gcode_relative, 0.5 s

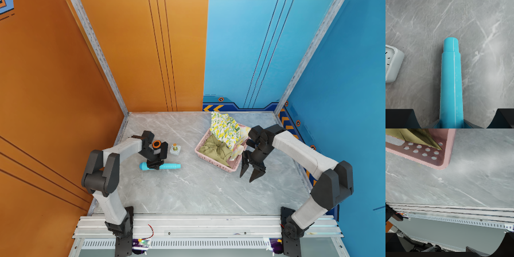R 182 -176 182, -31 42 -85, -32 -89 -32, 47. L 319 275 28, -2 -49 -87, -100 -2 4, 31. Camera -107 62 879, 64 1 -77, 0 -100 -1

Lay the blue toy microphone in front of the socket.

T1 G91 G1 X0.0 Y0.0 Z0.0 A0.0 B0.0 C0.0 S46.6
T2 G91 G1 X0.5 Y-0.1 Z-0.6 A-0.1 B-0.1 C-0.1 S0.0
